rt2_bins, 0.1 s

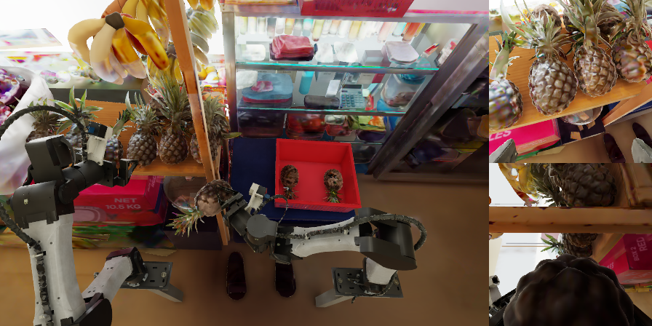R 185 100 861, 75 66 -2, -1 -2 -100, 80. L 226 362 975, 78 -20 -60, -25 -97 -1, 92. Camera -154 16 1555, 55 2 -84, 3 -100 0

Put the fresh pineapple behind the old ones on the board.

0 128 128 128 128 128 128 146 124 121 127 128 128 123 0
